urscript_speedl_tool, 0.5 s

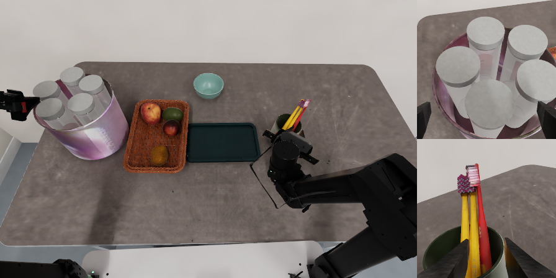R 291 573 388, 49 15 86, 85 16 -51, 28. L -430 393 349, 16 64 75, 98 -2 -19, 87. Camera 700, 2 85 53, 100 -2 0

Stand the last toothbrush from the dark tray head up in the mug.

speedl(in_tool([0.039, -0.007, -0.063, 0.00, 0.01, 0.00]), a=5) # right
rq_move(0) # right
speedl(in_tool([0.000, 0.000, 0.000, 0.00, 0.00, 0.00]), a=5) # left
rq_move(0) # left
